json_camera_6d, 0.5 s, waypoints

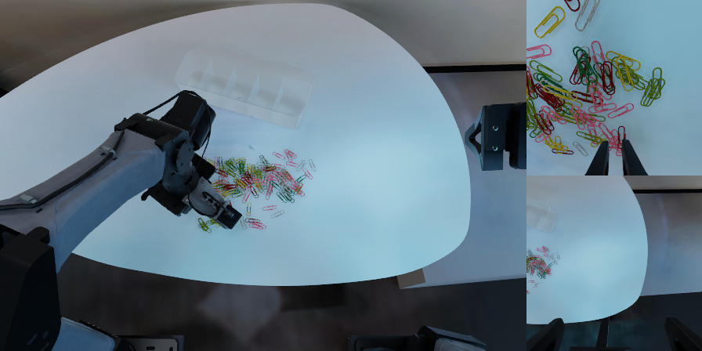R 299 -48 444, 1 -11 99, 100 -3 -1, 92. L -133 37 698, 2 32 95, -59 77 -25, 14. Camera 695, 0 -37 -93
{"right": {"position": [0.299, -0.048, 0.444], "rotation": [-0.028, -0.994, -0.109, 1.000, -0.027, -0.010], "gripper": 0.092}, "left": {"position": [-0.133, 0.037, 0.698], "rotation": [0.806, 0.554, -0.209, -0.592, 0.768, -0.246], "gripper": 0.014}}

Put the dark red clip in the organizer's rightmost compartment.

{"right": {"position": [0.298, -0.048, 0.444], "rotation": [-0.028, -0.994, -0.109, 1.000, -0.028, -0.010], "gripper": 0.092}, "left": {"position": [-0.134, 0.058, 0.722], "rotation": [0.796, 0.556, -0.239, -0.605, 0.722, -0.335], "gripper": 0.015}}
